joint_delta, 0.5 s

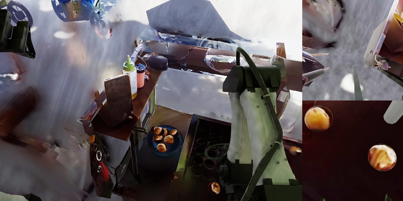R joints -4 159 29 51 42 68, 186 -355 -212, 9 -67 -73, -98 -21 7, 59. L joints 12 76 98 -85 6 12, 269 269 304, 47 0 -88, -2 -100 -1, 92. Camera -130 -11 542, 72 -1 -70, -4 -100 -3

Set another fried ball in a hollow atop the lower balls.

R440566523537571571499
